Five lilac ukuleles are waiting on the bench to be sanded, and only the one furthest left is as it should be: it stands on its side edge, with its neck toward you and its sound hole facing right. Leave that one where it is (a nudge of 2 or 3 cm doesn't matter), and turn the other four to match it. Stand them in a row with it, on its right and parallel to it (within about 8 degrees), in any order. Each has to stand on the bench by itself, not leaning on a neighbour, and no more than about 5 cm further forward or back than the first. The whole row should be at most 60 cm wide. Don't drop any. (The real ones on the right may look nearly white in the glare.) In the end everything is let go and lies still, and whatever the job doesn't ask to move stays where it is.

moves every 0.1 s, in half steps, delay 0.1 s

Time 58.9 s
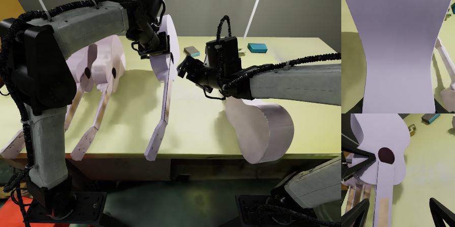C548 R517585376461551577583555506093 L489583400526579556596475490065

R647586434423480410500 L468484528510490520490
R644574422416474415500 L467484530511490521490
R636566403410468423500 L469484537514490521490
R631558386404464431500 L471484538514490521490
R629552379400466446500 L471492541516490522490
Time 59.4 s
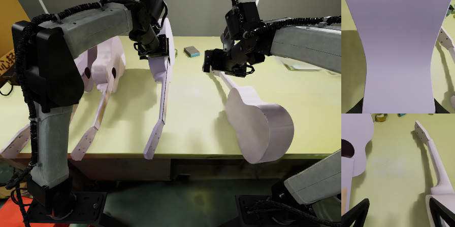C548 R541583376486580558599514505093 L487586402518581556598483493065

R625546377397470456500 L473498542514490524490
R612556392404480471500 L473502538513492523490
R594562401409486483500 L477502536513492520490
R566566417423492491500 L478522518503494520490
R544564433437498497500 L478544506494496521490
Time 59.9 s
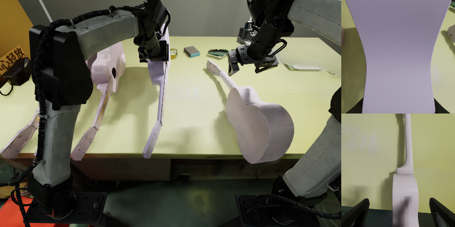C548 R563583372500596528599497513093 L485593406509582556600492496065

R520552435447498500500 L481532505494498518490
R509540436456498501500 L482516504498498516490
R503534437460500502500 L482496507502498514490
R504532440462502501500 L484478511507498510490
R504532440464502500500 L486474512508498509490
